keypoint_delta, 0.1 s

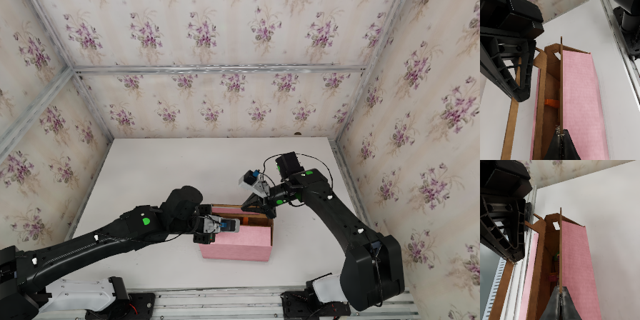R 21 661 367, -85 52 -8, 5 23 97, 2. L -35 660 310, 74 62 26, -4 43 -90, 2. Camera 885, 1 76 65, 100 -1 0

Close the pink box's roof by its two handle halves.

R500508495500499503500497494 L500502509498504487498512480
